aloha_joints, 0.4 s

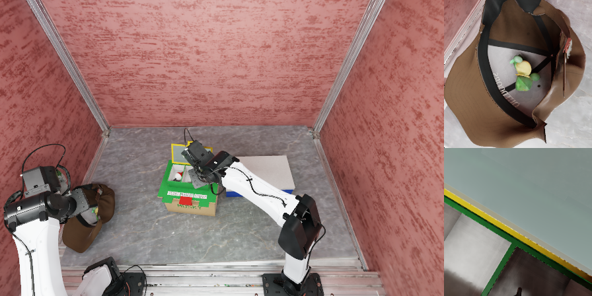R joints 48 103 99 -56 11 21, 317 13 201, 46 23 -86, 44 -90 0, 17. L joints 27 53 66 -73 -3 -5, 183 402 228, 41 26 -87, 53 -85 0, 41. Camera -117 -56 892, 63 0 -77, 0 -100 1
[0.472, 0.933, 1.157, -1.281, -0.055, -0.093, 0.45, 0.846, 1.804, 1.723, -0.978, 0.188, 0.366, 0.18]

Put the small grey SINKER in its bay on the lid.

[0.472, 0.933, 1.157, -1.281, -0.055, -0.093, 0.45, 0.846, 1.783, 1.720, -0.991, 0.186, 0.368, 0.12]
